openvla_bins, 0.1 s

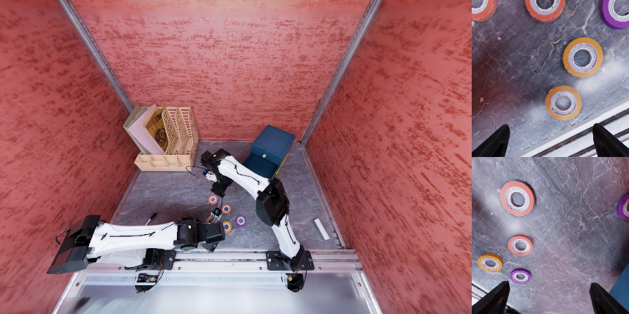R -49 159 733, 8 60 79, 48 -72 50, 81. L -121 345 655, 10 39 92, 85 44 -28, 80. Camera 797, 1 -63 -77

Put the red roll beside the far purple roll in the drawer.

122 136 131 125 124 122 239 127 129 127 127 127 129 237
